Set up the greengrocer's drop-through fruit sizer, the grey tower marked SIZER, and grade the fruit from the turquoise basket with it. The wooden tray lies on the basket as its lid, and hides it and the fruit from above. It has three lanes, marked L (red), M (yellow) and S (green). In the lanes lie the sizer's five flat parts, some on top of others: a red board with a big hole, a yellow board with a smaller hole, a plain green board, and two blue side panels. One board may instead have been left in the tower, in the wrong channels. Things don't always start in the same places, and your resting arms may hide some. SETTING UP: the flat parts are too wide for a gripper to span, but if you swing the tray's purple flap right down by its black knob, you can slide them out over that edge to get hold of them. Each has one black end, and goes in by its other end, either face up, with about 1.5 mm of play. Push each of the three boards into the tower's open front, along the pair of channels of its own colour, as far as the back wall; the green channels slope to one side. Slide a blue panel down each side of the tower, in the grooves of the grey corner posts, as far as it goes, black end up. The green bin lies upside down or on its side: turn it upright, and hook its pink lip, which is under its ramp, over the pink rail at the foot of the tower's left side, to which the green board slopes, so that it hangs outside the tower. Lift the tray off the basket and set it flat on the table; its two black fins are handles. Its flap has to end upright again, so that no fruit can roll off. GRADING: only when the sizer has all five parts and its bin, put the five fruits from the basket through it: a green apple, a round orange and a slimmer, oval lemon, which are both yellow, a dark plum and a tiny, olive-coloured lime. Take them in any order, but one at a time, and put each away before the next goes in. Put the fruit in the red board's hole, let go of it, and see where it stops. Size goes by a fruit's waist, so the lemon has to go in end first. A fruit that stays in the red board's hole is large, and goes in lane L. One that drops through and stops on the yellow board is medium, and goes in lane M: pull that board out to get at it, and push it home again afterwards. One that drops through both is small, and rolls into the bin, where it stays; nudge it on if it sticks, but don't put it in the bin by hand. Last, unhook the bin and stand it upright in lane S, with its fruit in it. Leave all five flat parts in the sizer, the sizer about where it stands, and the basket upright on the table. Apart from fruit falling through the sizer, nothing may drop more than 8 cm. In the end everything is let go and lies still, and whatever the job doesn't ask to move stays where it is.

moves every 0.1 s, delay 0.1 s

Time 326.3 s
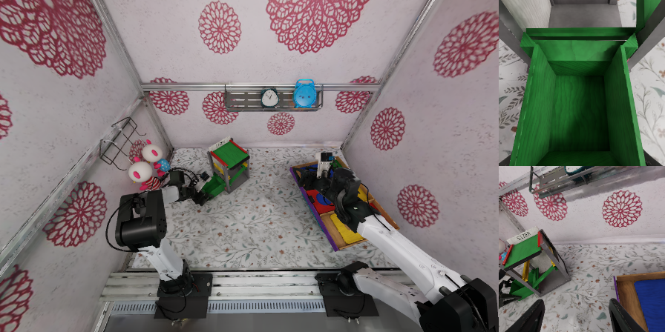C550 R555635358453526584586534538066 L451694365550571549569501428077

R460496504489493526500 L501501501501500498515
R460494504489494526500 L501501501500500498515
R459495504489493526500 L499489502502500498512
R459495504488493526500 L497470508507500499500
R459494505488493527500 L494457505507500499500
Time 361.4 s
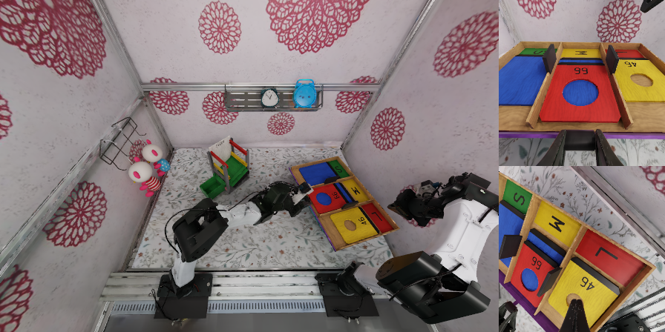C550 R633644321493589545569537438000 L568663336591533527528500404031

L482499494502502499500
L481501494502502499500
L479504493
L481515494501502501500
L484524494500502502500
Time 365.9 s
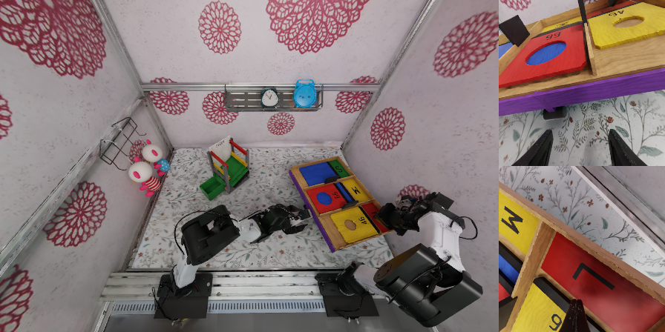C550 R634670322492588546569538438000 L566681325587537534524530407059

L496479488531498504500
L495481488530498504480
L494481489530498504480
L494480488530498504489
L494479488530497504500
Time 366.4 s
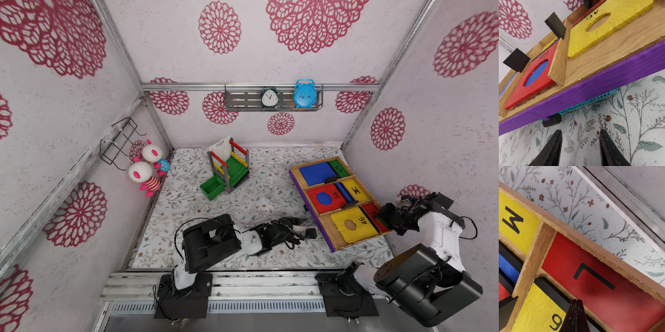C550 R634670322492588546569539439000 L567679317585531543518559422040

L494480488530497504500
L494481487530497504500
L494484488530497505500
L494487488529497506500
L493491488529497507500
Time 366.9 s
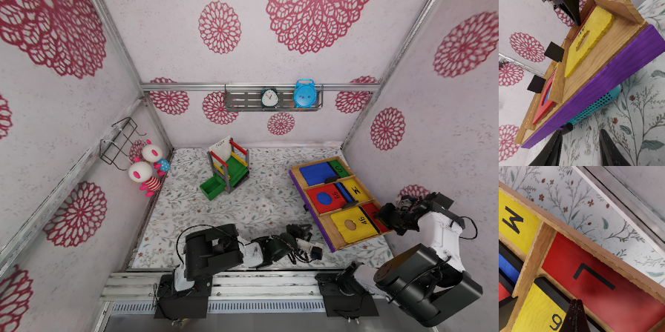C550 R634670322492588546569539439000 L569674310584520551513583446040

L492496488528497508500
L492500487528497508500
L493499487528497508500
L494497487528497508500
L495495488528497507500
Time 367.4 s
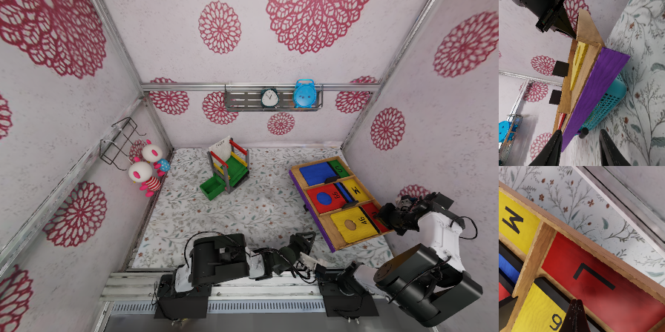C550 R634670322492588546569539439000 L570673303583510555506596473040

L501495498521496505500
L505496507515497503500
L509494512509497502500
L509492514506497500500
L507495515504498500500
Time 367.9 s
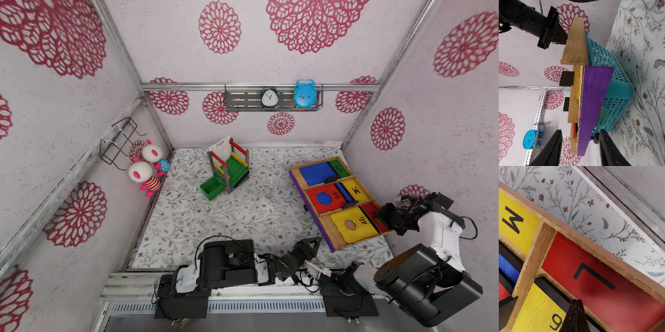C550 R634670322492588546569539439000 L573672299582503557500600495040

L505502514503498502500
L503506513503498503500
L504506511502499503500
L504506511502499503500
L503505510502499503500
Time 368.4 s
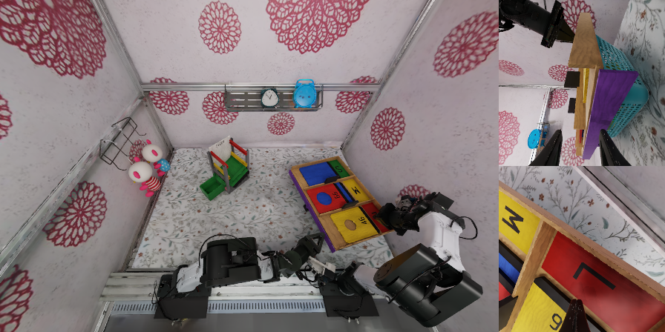C550 R634670322492588546569539439000 L577670303581499558502600499040

L501506508502499503500
L499506506501500503500
L498507506501500503500
L498506506501500503500
L498506506501499503500
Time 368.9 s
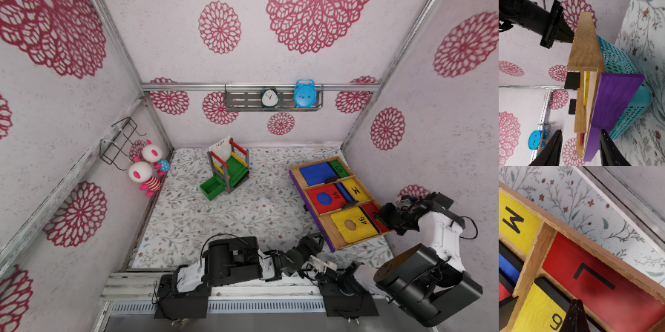C550 R634670322492588546569539439000 L578670303581498558502600500040

L498506506501499503500
L498505505
L498504503
L499503501
L499502500
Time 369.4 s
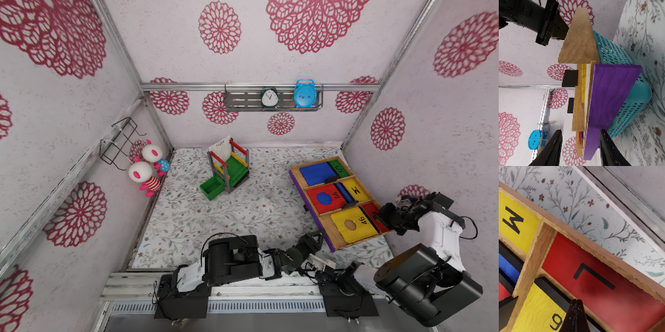C550 R634670322492588546569539439000 L577671305581500559500600500040

hold
hold
hold
hold
hold
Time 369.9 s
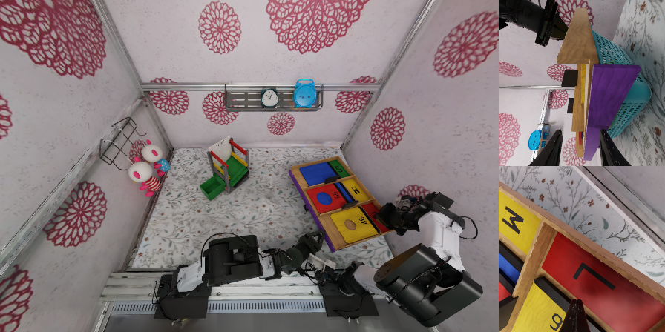C550 R634670322492588546569539439000 L577671305581500559500600501040

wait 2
R500506501
R500510501
R500510501
R500510500
R499508499
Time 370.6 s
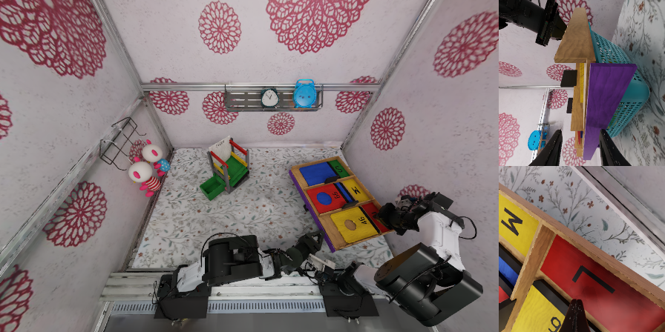C550 R635670323492588547569538439000 L577671305581500559500600501040

R499508499
R493508497
R488508495
R483505494
R480502494
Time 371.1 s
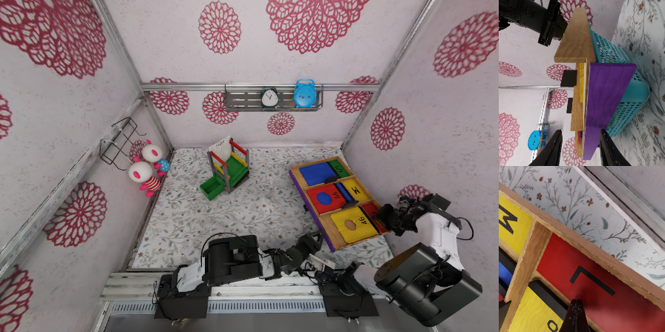C550 R634672322492588547569539439000 L577671305581500559499600501040

R474502492
R471503489
R469504487497502502500
R469505485497503502500
R470506485496503502500
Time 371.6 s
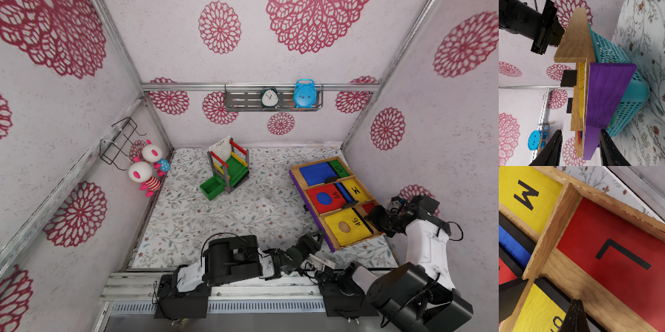C550 R624671321492587549571540442000 L577671305581500559499600501040

R473508484495504502500
R478508485495504502500
R487508488495505502500
R490508489495504502500
R491508490495504501500
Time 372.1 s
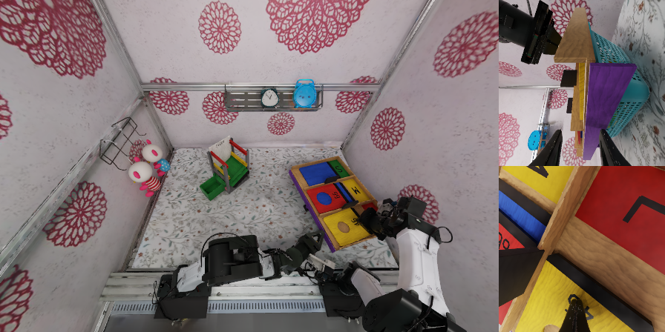C550 R616670319491587549571540442000 L577671305581500559499600501040

R489508489496503501500
R488508489496503501500
R489508489496503501500
R490508489495503501500
R493508490495503501500
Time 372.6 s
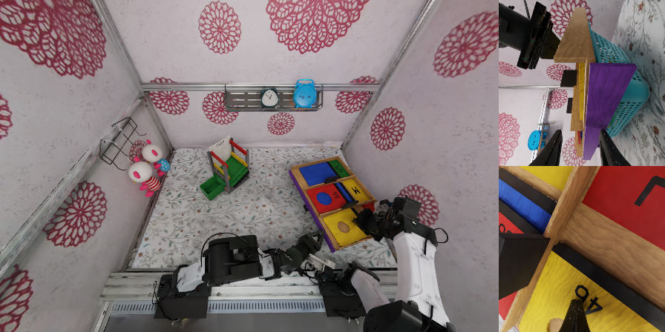C550 R612670318491587549570540442000 L577671305581500559499600501040

R496508490496503500500
R498508491496503500500
R498508491496503500500
R499508492496502500500
R499508492496502500500
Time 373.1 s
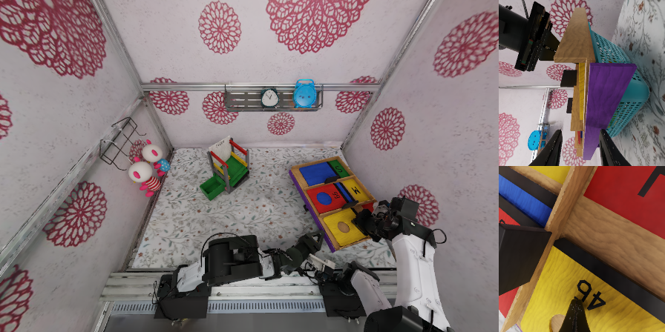C550 R611670317491587549570540441000 L577671305581500559499600501040

R498507493496502500500
R498507493496501501500
R498507493496501501500
R499506494496501501500
R499505495497501501500
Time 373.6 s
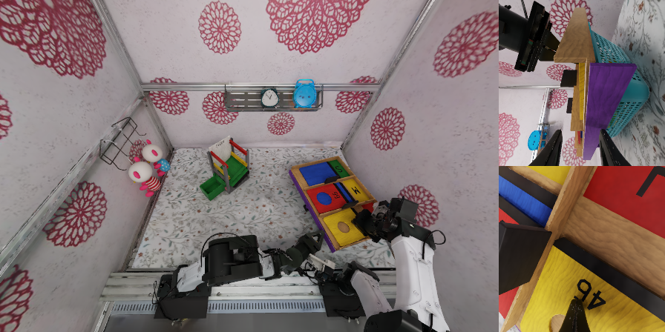C550 R611670317493586550570540441000 L577671305581500559499600501040

R499504495497500501500
R499504495497500501500
R499497495497500501500
R499490495497500501500
R503488496497500501500
R507487500
R508487505
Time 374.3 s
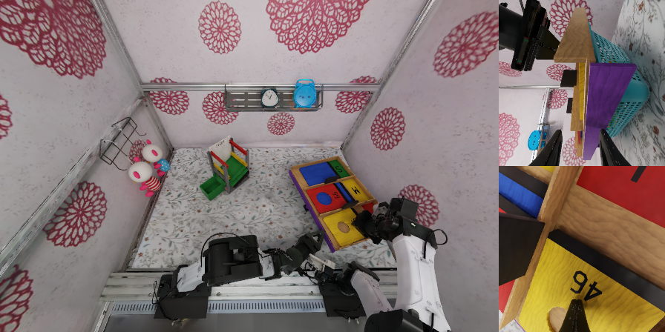C550 R610670315491589545568538438000 L577671305581500559499600501040

R510488508504499497500
R512490510505498496500
R515491511506498496500
R517492512506499496500
R518493512506499495500
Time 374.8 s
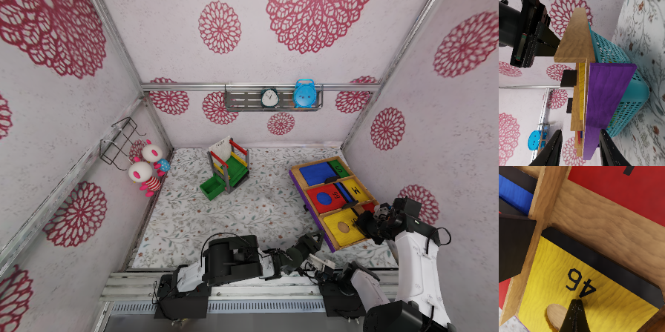C550 R611671314488590543567539437000 L577671305581500559499600501040

R517493512505499493500
R517493512505499492500
R517493512505499492500
R517493512505499492500
R517493512505500492500
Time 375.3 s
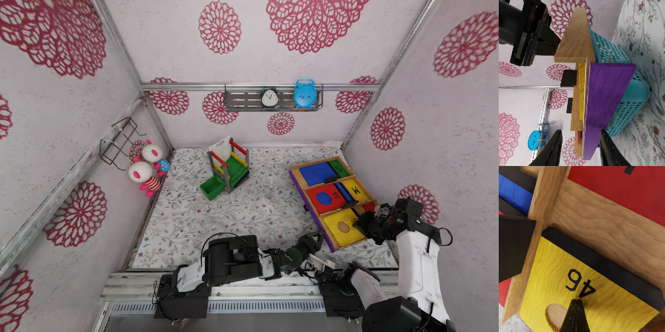C550 R611671314486589543566541437000 L577671305581500559499600501040

R517493512505500492500
R517493512505500492500
R517493512505500492500
R517499512505500492500
R517504512505500492500
R518505512505500492500
R518504512505500492500
R517504512504500492500
R517504512504500492500
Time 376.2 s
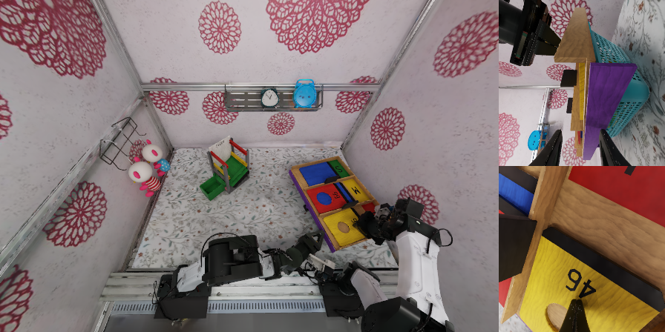C550 R611671314486589544567541438000 L577671305581500559499600501040

R518504512504500492500
R514505511504500492500
R510504510504500492500
R510505509504500492500
R508505508503501493500
R505505508502501495500
R503505507502501495500
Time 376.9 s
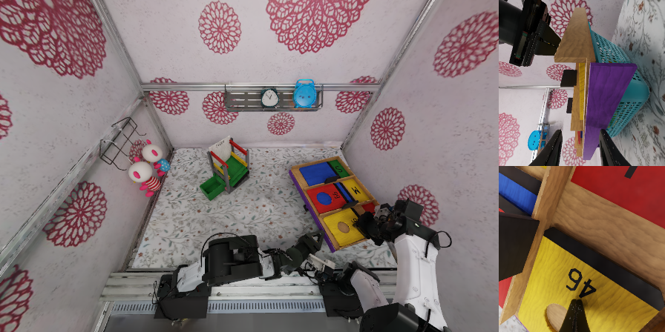C550 R611671314489588546568541439000 L577671305581500559499600501040

R500505506502500497500
R500505506
R500505506
R500505506
R500505506
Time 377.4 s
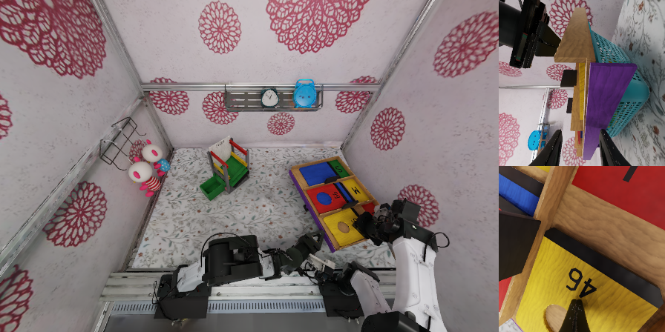C550 R611671314493588546569538438000 L577671305581500559499600501040

R500505506
R500505506
R500505506
R500505506
R500505506
R500498506
R500491506
R503489507
R507487509
R508487510503499499500
R509488511504499498500
R512489512506499497500
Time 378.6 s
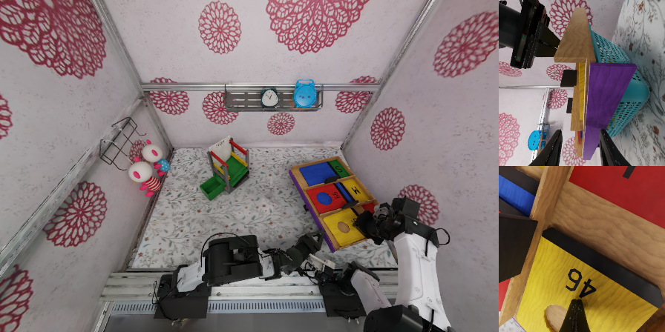C550 R611671314490590543568537437000 L577671305581500559499600500040

R514490512506499496500
R516492513506499496500
R517493513505499495500
R517493513505499494500
R517493513506499493500
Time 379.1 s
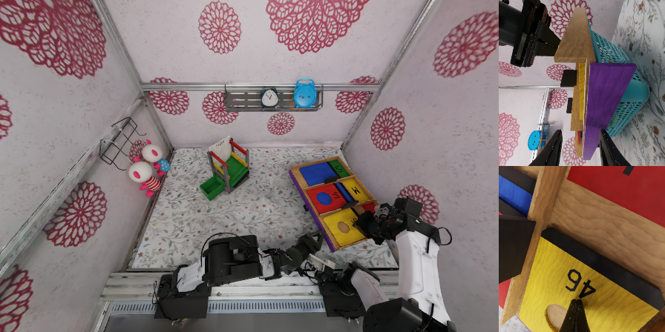C550 R611671314487590542566540437000 L577671305581500559499600500040

R517493513506499492500
R517493513506499492500
R517493512506500492500
R517493512506500493500
R517493513506500493500
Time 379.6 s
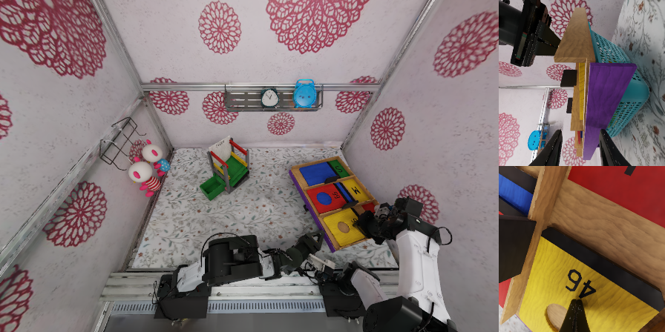C550 R611671314486590542567540437000 L577671305581500559499600500040

R517493513506500493500
R516493513505500492500
R516493513505500492500
R516499513506500492500
R517504513506500492500
R516504513505500492500
R516504513505500493500
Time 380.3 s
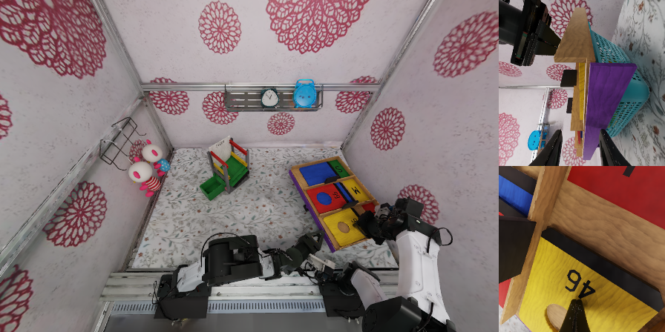C550 R611671314487589543567540437000 L577671305581500559499600500040

R516504513504500493500
R516504513504500493500
R516504513504500493500
R512504511504500493500
R509504510504500493500
R509504510504500493500
R507505509504500494500
R504505508503500495500
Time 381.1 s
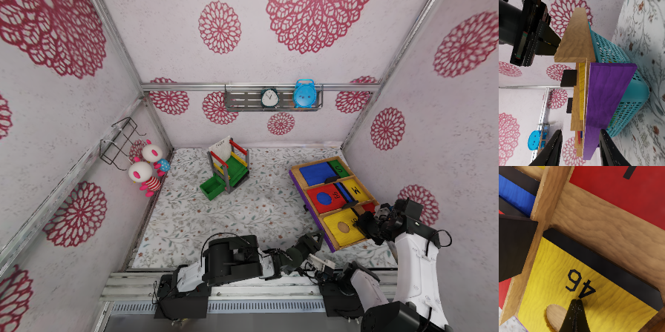C550 R611671314489589545568540438000 L577671305581500559499600500040

R501505508503500496500
R499505507502500497500
R499505507
R499505507
R499505506
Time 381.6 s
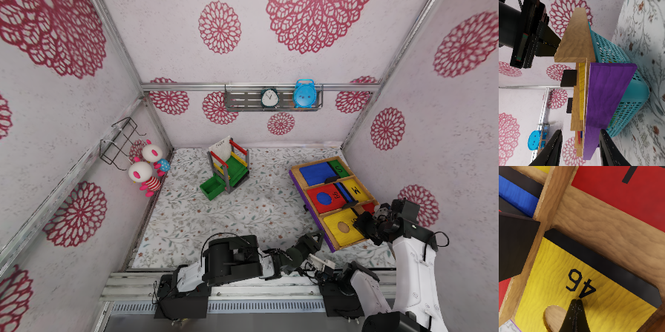C550 R611671314493589546569537438000 L577671305581500559499600500040

R499505506
R499505506
R499505506
R499505506
R499505506
R499505507
R499496506
R499487505
R499478504
R500468505502499500500
R502470507504499498500
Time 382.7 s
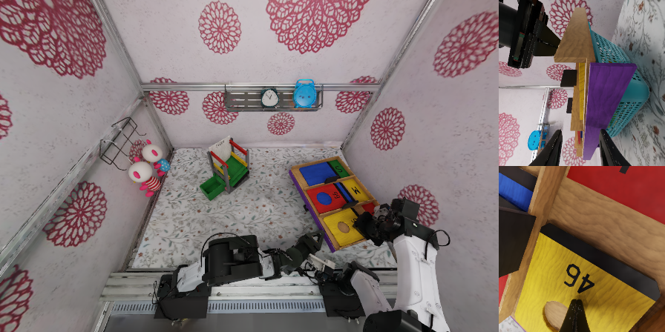C550 R610670312492591541568536436000 L577671305581500559499600500040

R504473513508499497500
R512481517508496498500
R520483522508492500500
R531482529510487502500
R535483533511483503500
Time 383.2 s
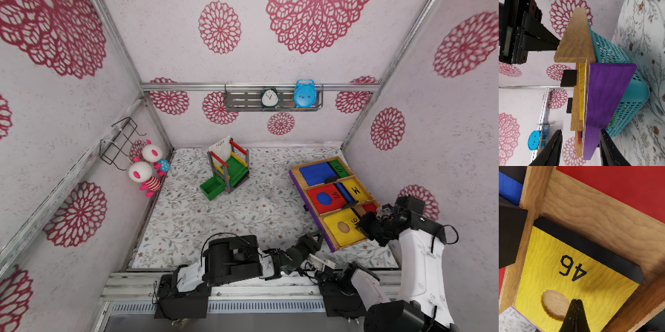C550 R611668310489593535567533434000 L577671305581500559499600500040

R526481530513484500500
R523480529514483499500
R522479528515484498500
R524481527514486499500
R520488525513489498500
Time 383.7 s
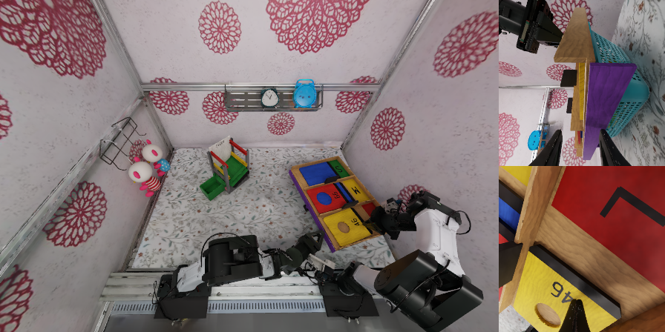C550 R620669314476592530572538441000 L577671305581500559499600500040

R516490523513491497500
R514491522513493497500
R514489521513495496500
R514490521513496496500
R514493521513497495500
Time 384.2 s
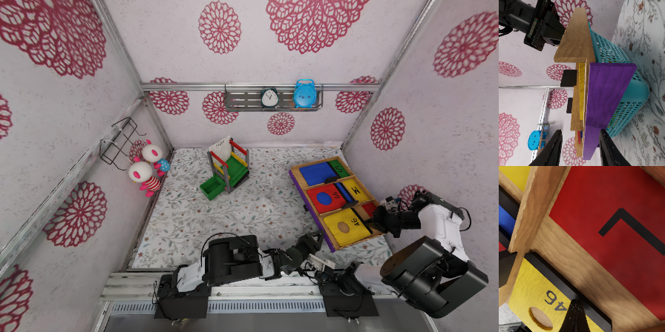C550 R623671316470591528575541448000 L577671305581500559499600500040

R514496521513498495500
R513499520512498496500
R512499520511498496500
R512498520511498495500
R513498520511498495500
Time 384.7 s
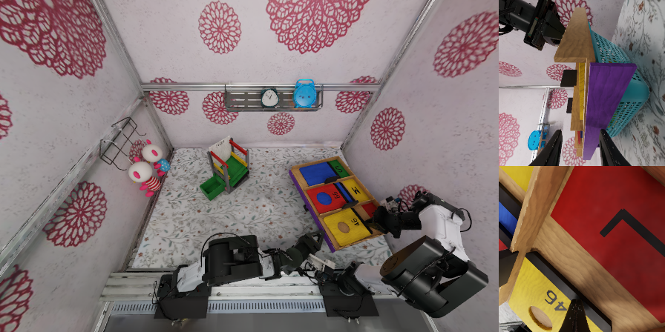C550 R623671316469591529575542449000 L577671305581500559499600500040

R514498519511499495500
R513498519511499495500
R513498519511498495500
R513498519510498495500
R513498519510499495500
R513498519510498495500
R514493519510498495500
R515488520511498495500
R516483520511498494500
R517479520511498494500
R516479521511498494500
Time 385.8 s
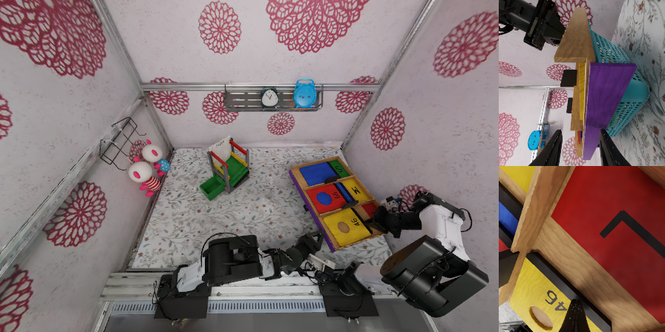C550 R623670316469590530575542449000 L577671305581500559499600500040

R514481519511498494500
R512487517510499495500
R511491517510499496500
R511491517510499496500
R511491517510499496500
R511491517510499496500
R511491517510498496500
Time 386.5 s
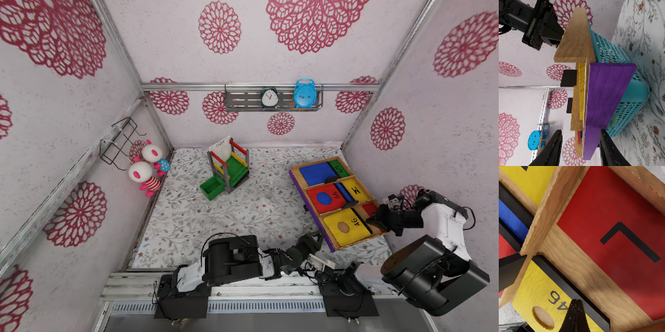C550 R624669317470590531576542450000 L577671305581500559499600500040

R510491515509499496500
R508491513508499497500
R506492509506499497500
R504494506504500498500
R501497502
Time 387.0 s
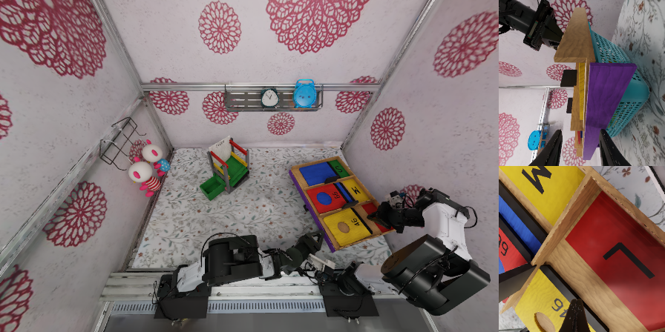C550 R626667320472589536577543454000 L577671305581500559499600500040

hold
hold
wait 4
R500505498
R500512498
R500518497
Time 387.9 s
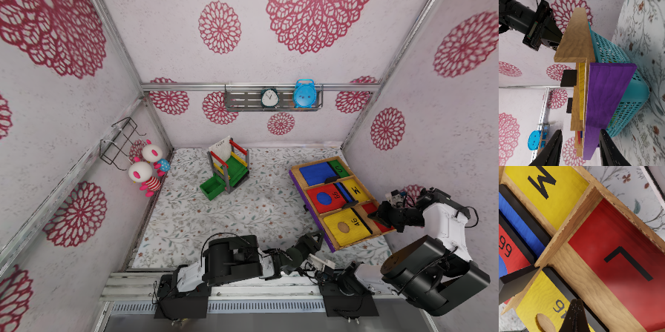C550 R627667321473588539578543455000 L577671305581500559499600500040

R499523496
R499518497
R500511499
R500507500
R499506499
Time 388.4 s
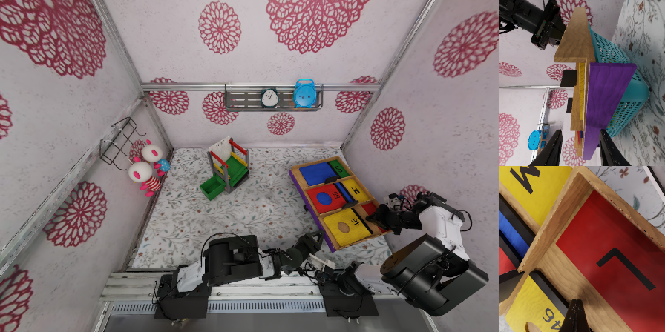C550 R627671321473588539577544454000 L577671305581500559499600500040

R492506496
R486506494
R481505493
R480504493
R478504493
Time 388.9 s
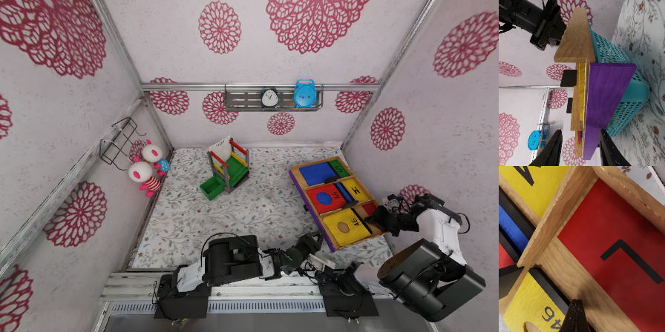C550 R624672320474588540578543455000 L577671305581500559499600500040

R478505493497500502500
R478505493497501503500
R478506492497501503500
R479506491496501503500
R479507491496501503500
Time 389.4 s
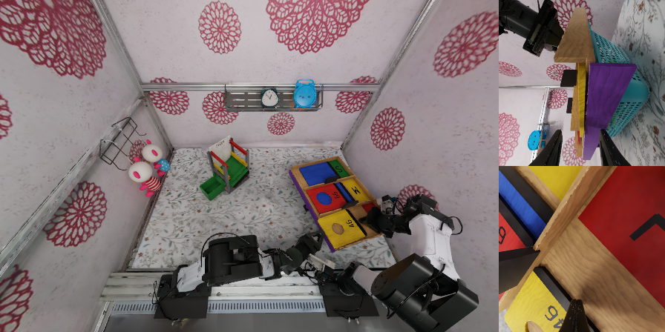C550 R618671318475588542579543456000 L577671305581500559500600500040

R481508491495501503500
R486509492495501503500
R487509492494501503500
R488509491494501503500
R486509490494500503500
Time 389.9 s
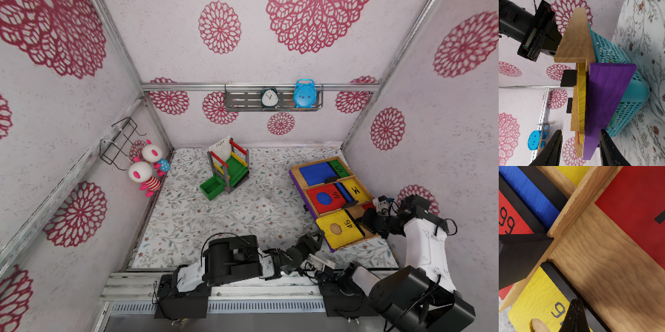C550 R614670318475587542579544456000 L577671305581500559500600500040

R486509490495500503500
R489509491495500502500
R491509492495500502500
R493509492494501502500
R494509492494501502500
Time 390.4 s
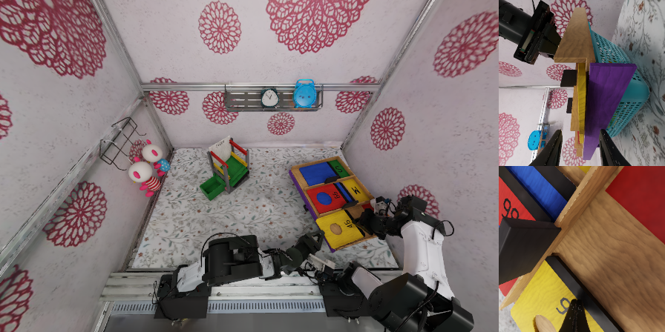C550 R611670317475587543578544456000 L577671305581500559500600500040

R495509492494500502500
R495509492494500502500
R496509493495500502500
R496509493495500502500
R496508493495500502500
R497501495496500501500
R498494497497500501500
R501487498499500501500
R504480501
